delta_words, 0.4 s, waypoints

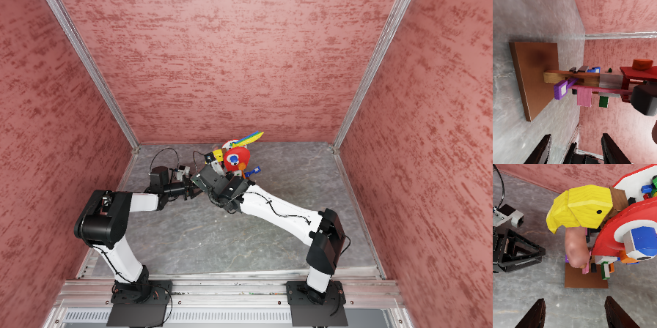R -91 627 441, -15 63 76, 92 -19 33, 51. L -181 762 512, 89 26 37, 25 -97 6, 45. Camera 889, 0 77 64, 100 0 0

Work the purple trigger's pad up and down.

R right 4 up 24 near 5 tipaway 1 tipleft 2 open 1 L tipaway 0 close 1
